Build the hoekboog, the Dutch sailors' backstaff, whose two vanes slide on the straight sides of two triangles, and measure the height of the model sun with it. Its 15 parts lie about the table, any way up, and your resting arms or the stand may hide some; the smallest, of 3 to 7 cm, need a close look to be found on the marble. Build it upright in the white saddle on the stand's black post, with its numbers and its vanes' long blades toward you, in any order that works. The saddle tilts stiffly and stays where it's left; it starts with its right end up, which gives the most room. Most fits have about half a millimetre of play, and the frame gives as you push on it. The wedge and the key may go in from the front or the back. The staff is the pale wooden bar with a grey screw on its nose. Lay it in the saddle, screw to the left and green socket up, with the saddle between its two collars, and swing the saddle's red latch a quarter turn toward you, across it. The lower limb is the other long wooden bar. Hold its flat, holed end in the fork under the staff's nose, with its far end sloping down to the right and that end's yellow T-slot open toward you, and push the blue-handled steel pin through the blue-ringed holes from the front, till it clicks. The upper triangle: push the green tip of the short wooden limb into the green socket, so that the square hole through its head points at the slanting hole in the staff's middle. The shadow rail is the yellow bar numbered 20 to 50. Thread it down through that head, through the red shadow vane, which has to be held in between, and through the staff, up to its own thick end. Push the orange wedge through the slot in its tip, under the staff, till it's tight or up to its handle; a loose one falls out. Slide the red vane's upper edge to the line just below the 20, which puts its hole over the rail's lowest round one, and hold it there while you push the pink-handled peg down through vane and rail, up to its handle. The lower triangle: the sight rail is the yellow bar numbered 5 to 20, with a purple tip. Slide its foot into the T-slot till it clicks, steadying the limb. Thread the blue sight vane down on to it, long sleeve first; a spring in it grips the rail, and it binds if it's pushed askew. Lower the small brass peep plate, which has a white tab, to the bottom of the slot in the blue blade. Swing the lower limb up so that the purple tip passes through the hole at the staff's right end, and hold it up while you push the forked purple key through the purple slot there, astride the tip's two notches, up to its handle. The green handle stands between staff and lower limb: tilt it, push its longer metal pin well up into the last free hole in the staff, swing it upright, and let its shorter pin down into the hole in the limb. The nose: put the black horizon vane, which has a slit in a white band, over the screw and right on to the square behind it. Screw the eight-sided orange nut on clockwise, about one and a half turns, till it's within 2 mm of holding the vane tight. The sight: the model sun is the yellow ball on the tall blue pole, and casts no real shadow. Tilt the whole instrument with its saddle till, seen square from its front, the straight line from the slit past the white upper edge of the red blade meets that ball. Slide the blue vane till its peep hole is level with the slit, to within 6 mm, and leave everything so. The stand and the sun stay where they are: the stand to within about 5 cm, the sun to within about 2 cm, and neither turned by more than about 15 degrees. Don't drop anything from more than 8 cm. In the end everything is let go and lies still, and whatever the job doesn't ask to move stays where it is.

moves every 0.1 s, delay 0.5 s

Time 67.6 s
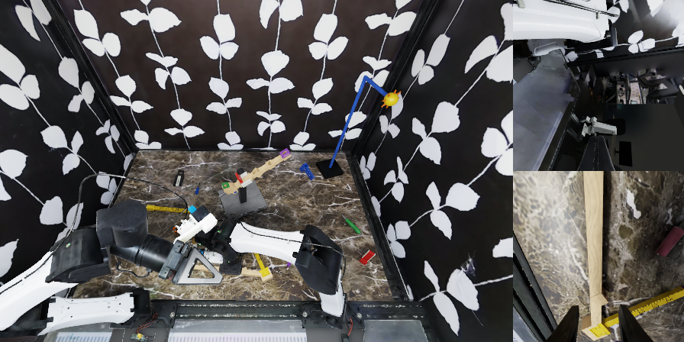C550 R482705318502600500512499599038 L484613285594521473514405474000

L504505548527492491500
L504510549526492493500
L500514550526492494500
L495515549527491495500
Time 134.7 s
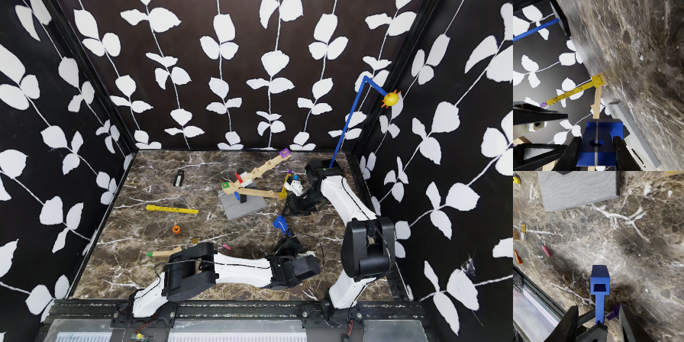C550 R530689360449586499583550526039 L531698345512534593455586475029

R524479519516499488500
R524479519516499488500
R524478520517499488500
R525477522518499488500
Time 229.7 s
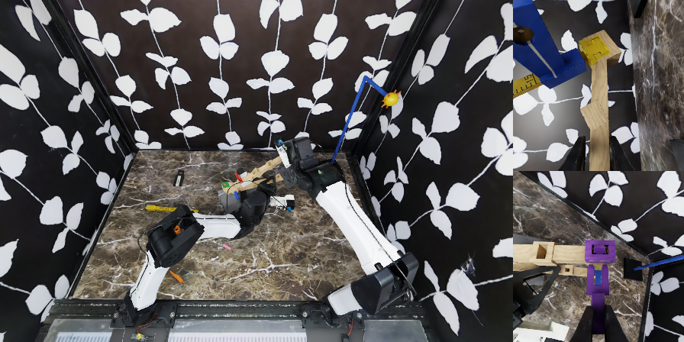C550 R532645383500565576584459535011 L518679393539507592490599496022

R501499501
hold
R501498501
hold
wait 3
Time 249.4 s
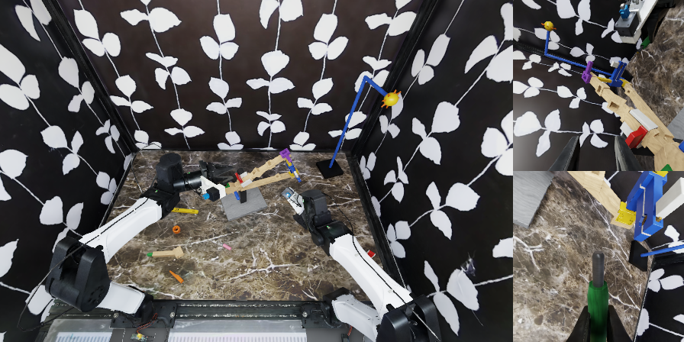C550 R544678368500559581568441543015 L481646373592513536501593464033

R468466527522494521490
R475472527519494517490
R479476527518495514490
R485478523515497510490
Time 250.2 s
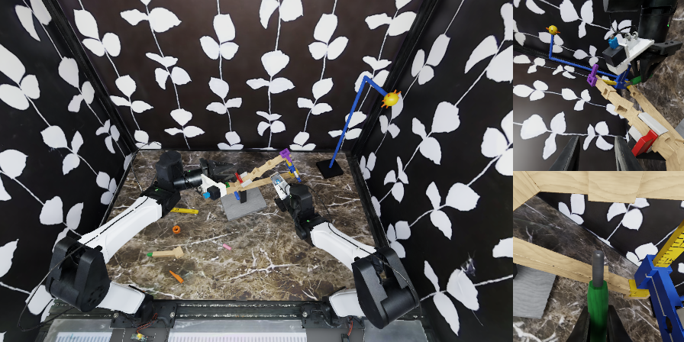C550 R525677386477535591583458537015 L482643373593511536502594467033

R498467507512500507490
R499468507511501507490
R499469506511501506490
R499472506510501506490
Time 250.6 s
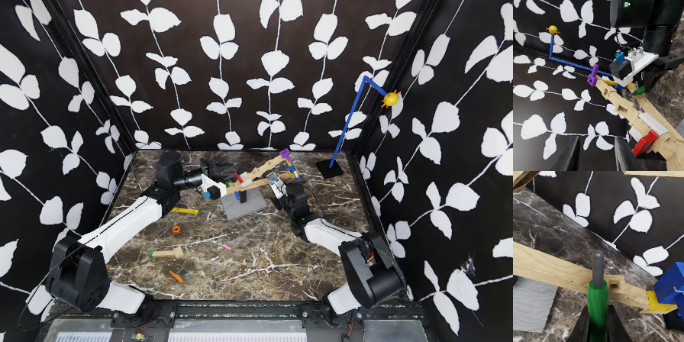C550 R522681390474534591583459539015 L482643373593511536502594467033

R499476504509501505490
R500481503507500504490
R500486501505500502490
R501491500
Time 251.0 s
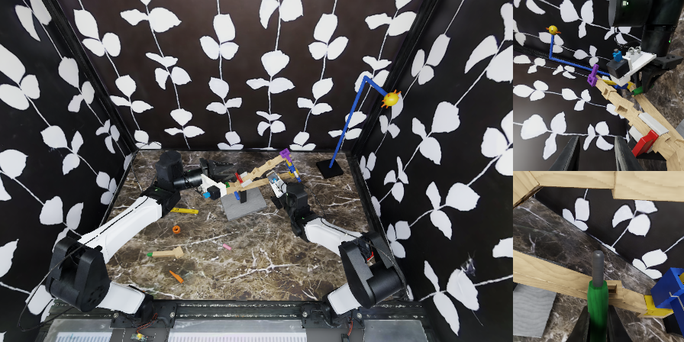C550 R522679390473531591583459538015 L482643373593511536502594467033

R500495499
hold
R500503499
R500503499
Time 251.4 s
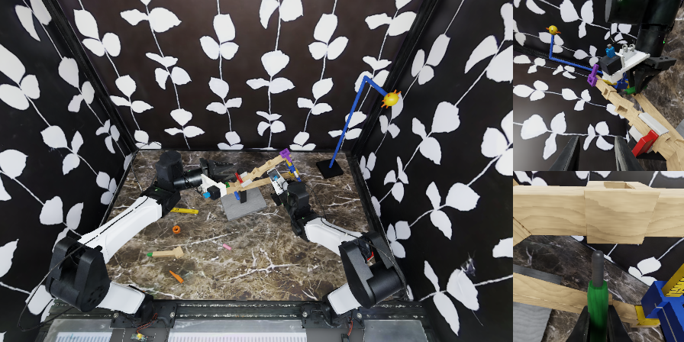C550 R522674392473524593585460535015 L482643373593511536502594467033

R500504499
R500503499
R500503499
R500503500
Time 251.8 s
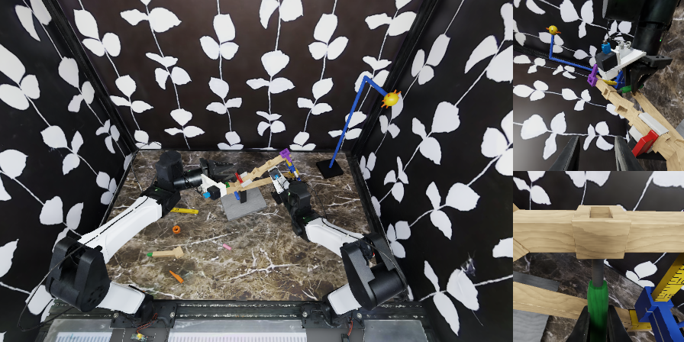C550 R522671392473521594585460534015 L482643373593511536502594467033

R500503500
R500503499
R500503500
R500503500
R500503500
R500503500
R501503499
R502502499
R502502499
R502501499
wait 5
R501499499
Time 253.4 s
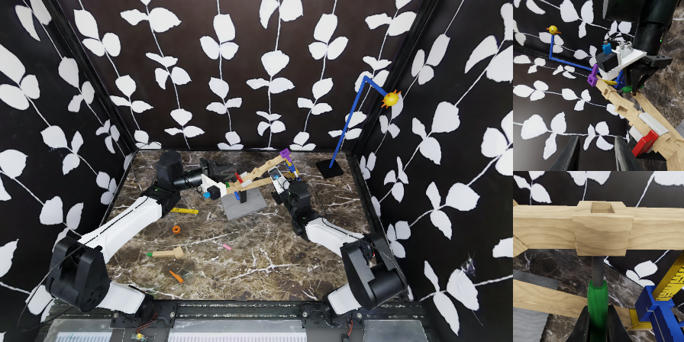C550 R522672392473522594585460534015 L482643373593511536502594467033

R501499499
hold
hold
hold
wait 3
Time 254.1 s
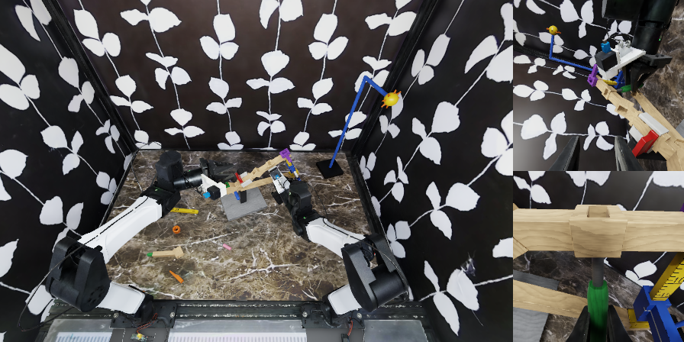C550 R522671391473522594585460534015 L482643373593511536502594467033

R499499500
R498498500
R498496500
R497494501
R497491501
R497490502
R497487503
R496485504
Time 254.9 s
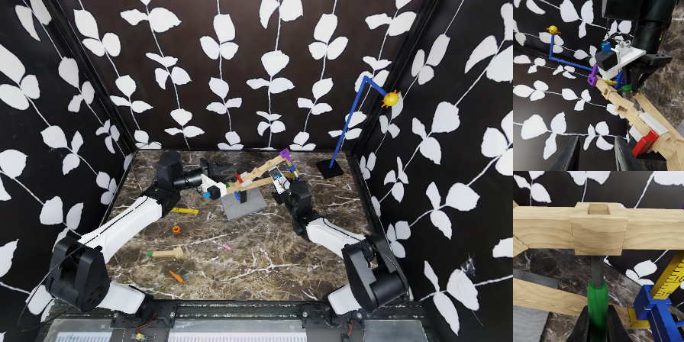C550 R522672391473523593585460535015 L482643373593511536502594467033

R496485503
R495485503
R494486502
R494486502
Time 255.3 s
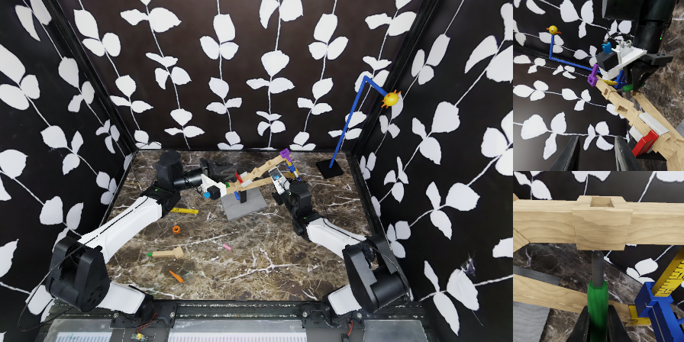C550 R523672391473524593585460535015 L482643373593511536502594467033

R495487502
R496488502
R496489502
R497490502
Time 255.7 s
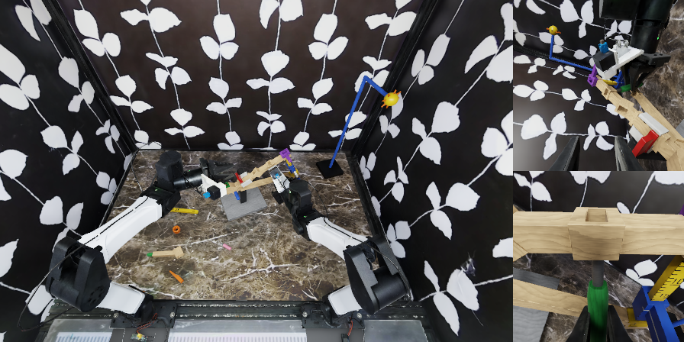C550 R522671391473524593585460535015 L482643373593511536502594467033

R497489502
R497489503
R498490502
R498494501
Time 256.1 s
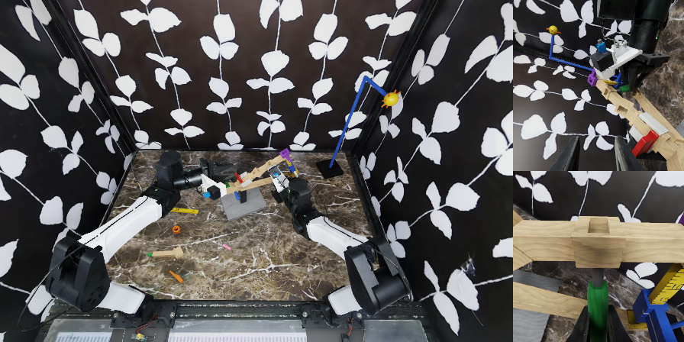C550 R522670391472524593584460536015 L482643373593511536502594467033

R499494502
R499494502
R498494502
R498494502
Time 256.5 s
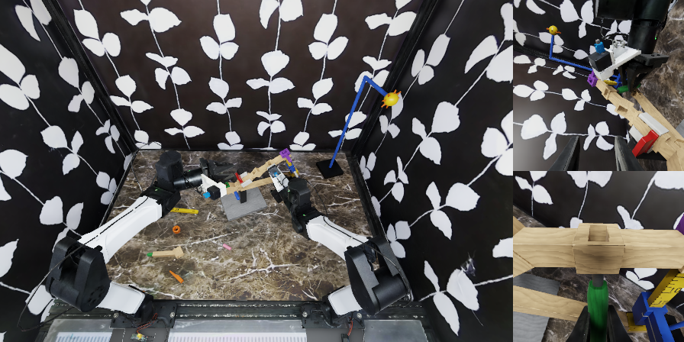C550 R521669391472524593585460535015 L482643373593511536502594467033

R495490504507496505490
R491485507513493508490
R490482507513493508490
R491486504510495506490
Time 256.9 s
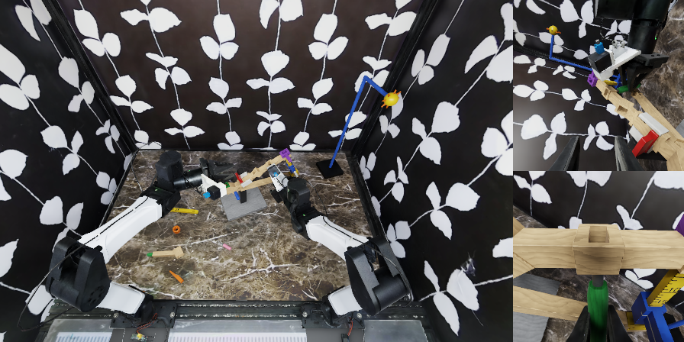C550 R521669391473524593585460535015 L482643373593511536502594467033

R495494501505497503490
R497494501505497503490
R499497502504498503490
R500500502503498502490
R500503501502498502490
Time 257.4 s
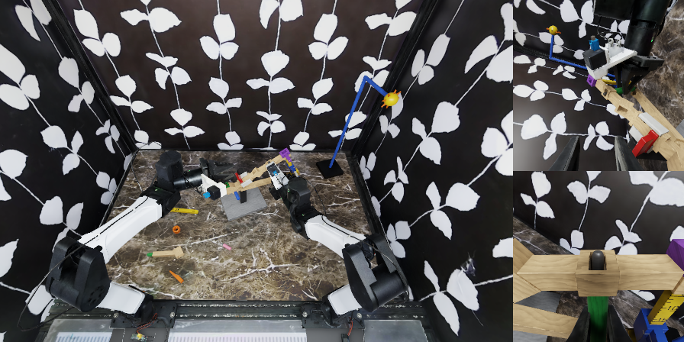C550 R519665393469516594585461535015 L482643373593511536502594467033

R499503501502498502490
R499503501502498502490
R499503501502498502490
R499503501502498502490
R499503501502498502490
R499503501502498502490
R498502500
R498502500
R498502500
R499502500
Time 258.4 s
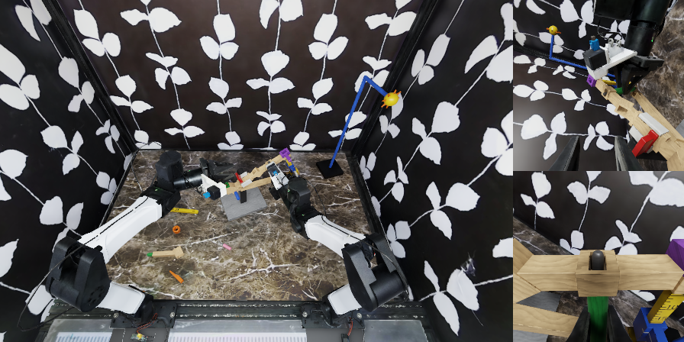C550 R519665393469516594585461535015 L482643373593511536502594467033

R500502500
R501503500
R501502500
R500502500
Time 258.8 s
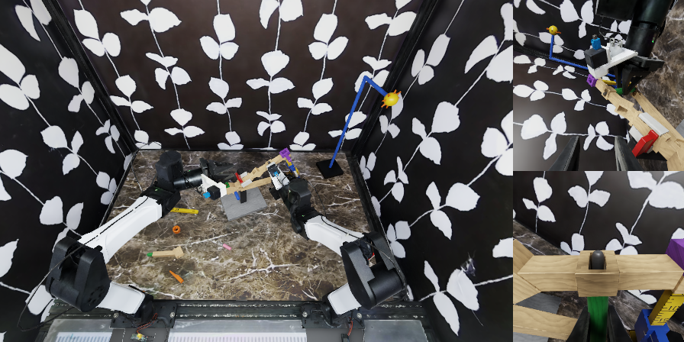C550 R519665393467513594585461535015 L482643373593511536502594467033

R500502500
R501502500
R501502500
R501502500
R500502500
R501502500
R501502500
R501502500
R500502500
R500502500
R500502500
R500503501502499500490
R499504502504498502490
R498504503508496503490
R497503504511494504490
R496503504511494503490
R496503503510494502490
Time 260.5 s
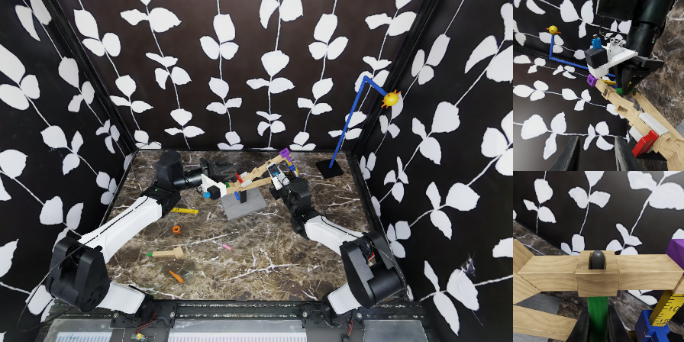C550 R519665393467512593585462536015 L482643373593511536502594467033

R497503501506496501490
R498503499503497500490
R498503499
R498503499
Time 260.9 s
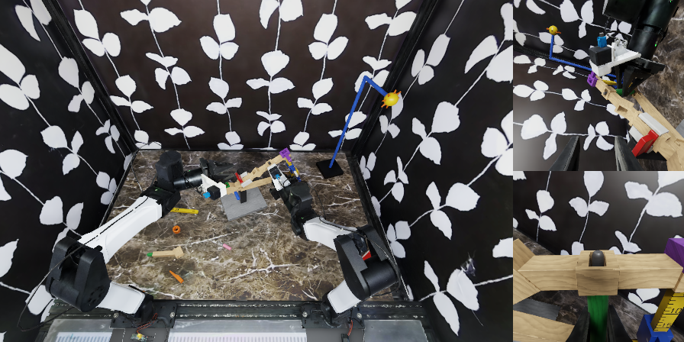C550 R518665394463503593586462535015 L482643373593511536502594467033

R498504499
R499503499
R499503499
R499503499
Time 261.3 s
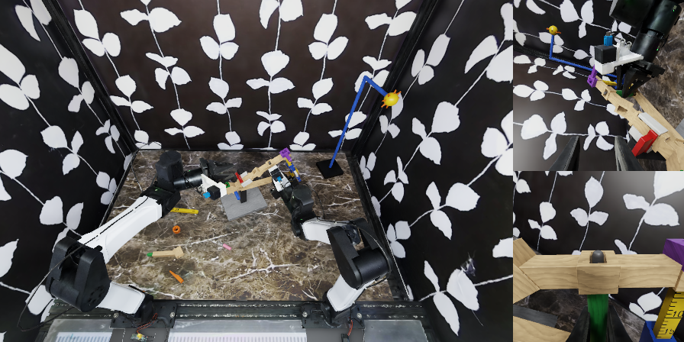C550 R518665395460496592585462535015 L482643373593511536502594467033

R499504499
R500504499
R501503499
R501503499
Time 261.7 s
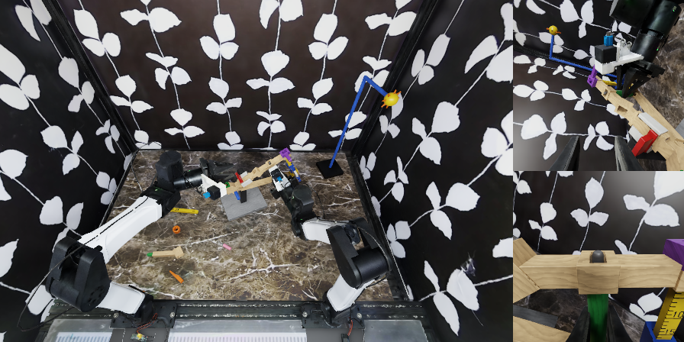C550 R518665395460495592585462535015 L482643373593511536502594467033

R500503499
R499503499
R500503500
R500502500
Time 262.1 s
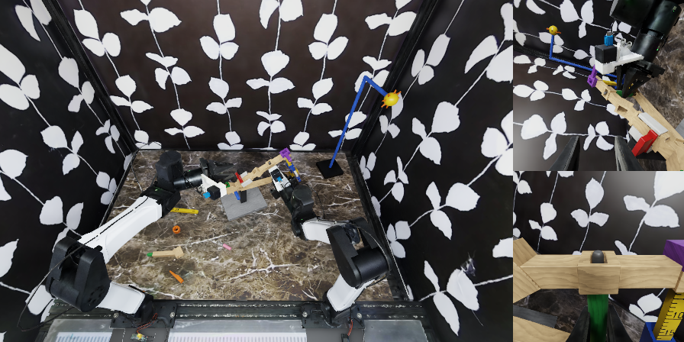C550 R518665395460495591585461535015 L482643373593511536502594467033

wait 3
R500502501501499501490
R500502501
R499501500
hold
R499498500
R498498499
R498498499
R499498500
R499498500
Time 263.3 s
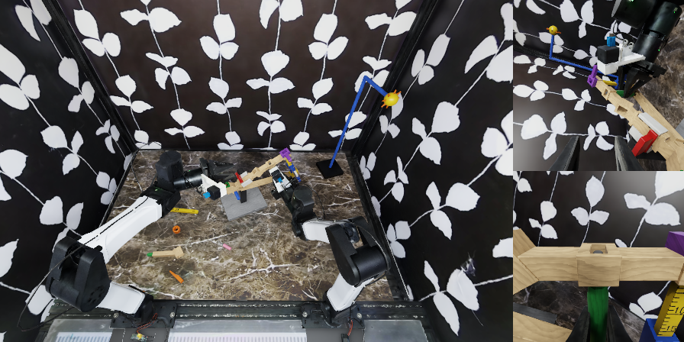C550 R519666395460495591585461536015 L482643373593511536502594467033

R499498500
R499498500
R499498500
R499498500
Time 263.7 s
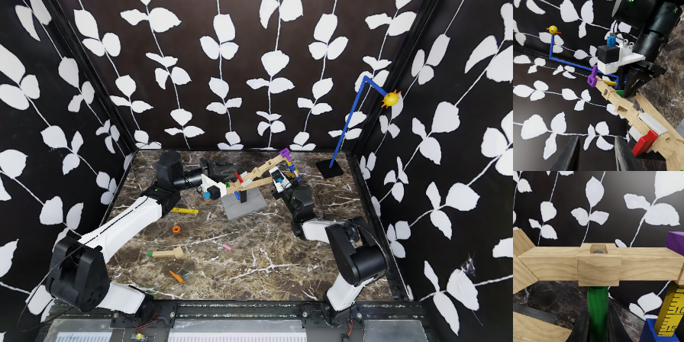C550 R519666395460495591585461535015 L482643373593511536502594467033

R499498500
hold
R499498500
R499498500
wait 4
R500500500
R500501500
R500502500
R501503501
R501504501
R502505501
R502505500
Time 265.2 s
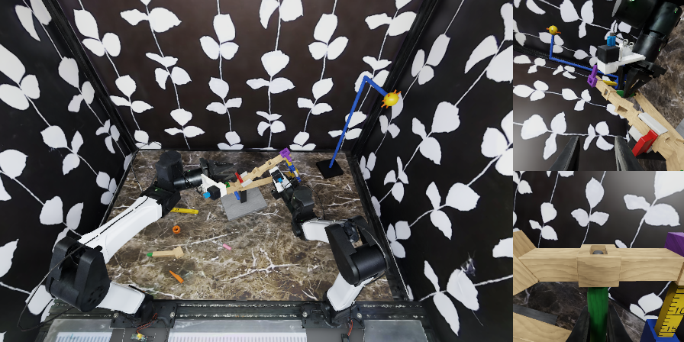C550 R518666395459494591585462536015 L482643373593511536502594467033

R502505500
R502505500
R502506500
R502505500
